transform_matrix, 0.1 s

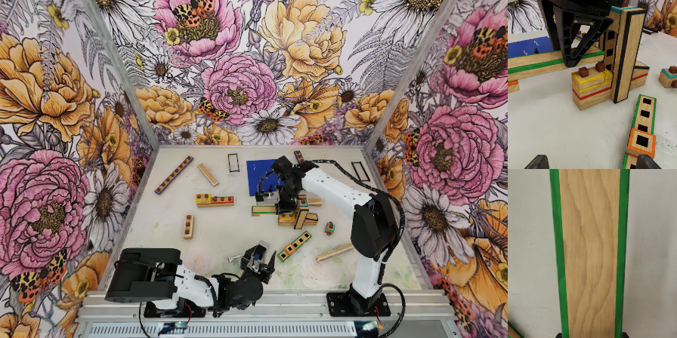R 308 -50 104, 0 25 -97, 100 5 2, 31. L 145 2 112, 85 -49 -20, -50 -87 3, 54. Camera -124 54 866, 64 -1 -77, -1 -100 1
right matrix: -0.053 0.999 0.002 0.308 0.967 0.050 0.251 -0.050 0.251 0.015 -0.968 0.104; gripper: 0.031
left matrix: 0.185 -0.499 0.847 0.145 -0.071 -0.866 -0.495 0.002 0.980 0.031 -0.195 0.112; gripper: 0.054

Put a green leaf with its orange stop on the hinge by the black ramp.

right matrix: -0.047 0.999 -0.019 0.304 0.971 0.050 0.232 -0.051 0.233 -0.008 -0.973 0.101; gripper: 0.000
left matrix: 0.182 -0.499 0.847 0.145 -0.107 -0.867 -0.487 0.003 0.977 -0.002 -0.211 0.106
